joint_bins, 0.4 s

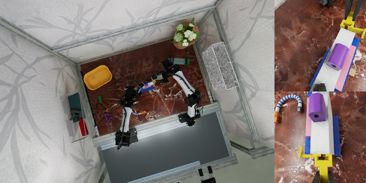R joints 16 127 117 -80 -40 -72, 386 -84 154, -18 62 -76, 98 3 -20, 10. L joints -22 95 63 -13 29 26, 374 63 159, 38 -68 -62, -87 -49 0, 0. Camera 285 116 1378, 5 -1 -100, -27 -96 0

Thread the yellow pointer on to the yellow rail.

128 128 129 128 128 128 11 128 128 128 128 128 128 0
